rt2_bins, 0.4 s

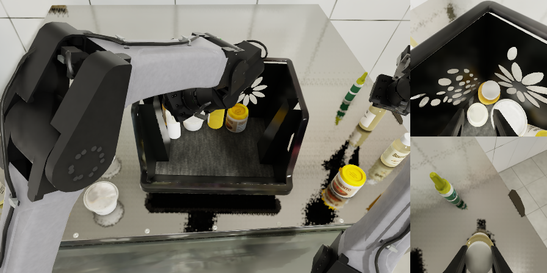R 389 -523 88, 53 -30 -79, -50 -87 -1, 27. L 400 -9 118, 63 44 -65, 57 -82 0, 36. Camera -74 3 556, 63 -12 -76, -12 -99 5

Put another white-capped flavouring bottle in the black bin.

0 129 167 175 127 127 125 255 134 139 184 123 133 105 154
